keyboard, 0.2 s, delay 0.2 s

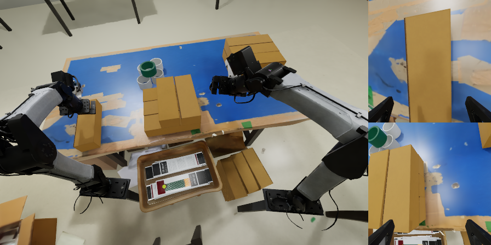R 135 474 457, -28 75 60, 96 27 11, 94. L -531 585 440, -33 90 29, 94 27 22, 94. Camera 720, -4 85 53, 100 5 0

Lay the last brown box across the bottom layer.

R> d25 r4 s11 k1 e1 l1 L> r1
